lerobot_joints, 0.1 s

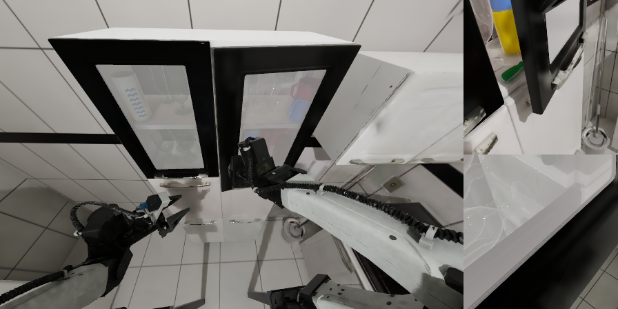R joints 25 82 55 -12 -2 114, 377 -61 173, 69 36 -63, -70 12 -70, 0. L joints 3 74 10 47 57 21, 275 113 133, 56 -81 -17, -83 -55 -11, 51. Camera 54 -21 582, 69 -9 -72, -11 -99 2
{"right_j1.pos": 24.5, "right_j2.pos": 82.2, "right_j3.pos": 54.9, "right_j4.pos": -11.9, "right_j5.pos": -2.2, "right_j6.pos": 113.5, "right_grip.pos": 0, "left_j1.pos": 3.1, "left_j2.pos": 74.4, "left_j3.pos": 10.2, "left_j4.pos": 46.6, "left_j5.pos": 56.9, "left_j6.pos": 21.3, "left_grip.pos": 54}

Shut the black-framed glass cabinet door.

{"right_j1.pos": 25.6, "right_j2.pos": 87.4, "right_j3.pos": 58.7, "right_j4.pos": 0.0, "right_j5.pos": 8.1, "right_j6.pos": 115.0, "right_grip.pos": 0, "left_j1.pos": 3.1, "left_j2.pos": 74.4, "left_j3.pos": 10.2, "left_j4.pos": 46.6, "left_j5.pos": 56.9, "left_j6.pos": 21.3, "left_grip.pos": 55}
